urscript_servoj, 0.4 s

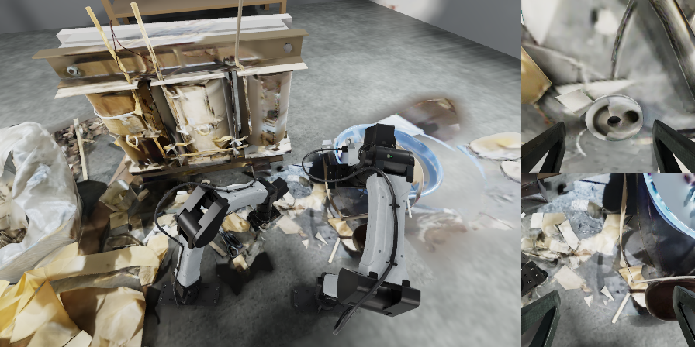R joints -12 77 99 -83 -7 -12, 278 -267 309, 49 2 -87, 3 -100 0, 98. L joints -43 114 79 -56 0 -80, 261 -17 24, -1 1 -100, 60 -80 -2, 75. Camera -126 -25 829, 63 3 -78, 4 -100 -1
servoj([-0.2096, 1.3415, 1.7273, -1.4529, -0.1236, -0.2110]) # right
rq_move(0) # right
servoj([-0.7585, 1.9900, 1.3852, -0.9843, 0.0007, -1.3958]) # left
rq_move(61) # left

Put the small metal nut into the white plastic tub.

servoj([-0.7623, 2.0203, 1.3724, -0.9424, 0.0035, -1.3907]) # left
rq_move(60) # left
